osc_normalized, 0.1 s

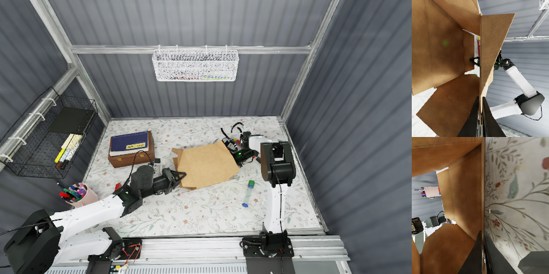R 364 -144 37, -10 76 -64, 19 -61 -77, 3. L 249 38 165, 52 -78 -34, 14 -31 94, 3. Camera -128 -49 877, 64 -1 -77, -2 -100 0

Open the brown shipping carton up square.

[-0.056, -0.027, -0.016, 0.002, 0.005, 0.000, 1.00, 0.038, 0.004, -0.009, -0.003, -0.007, 0.002, 1.00]
